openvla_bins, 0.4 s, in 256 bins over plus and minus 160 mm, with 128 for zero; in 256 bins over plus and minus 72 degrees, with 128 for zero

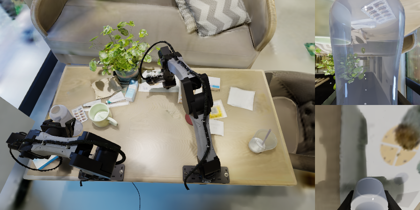R 53 -114 1066, -4 33 94, -15 -93 32, 40. L -385 62 821, 12 -54 84, -99 -9 9, 62. Camera 905, -2 -48 -88

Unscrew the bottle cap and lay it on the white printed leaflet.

128 128 128 128 128 128 92 128 128 128 128 128 128 63
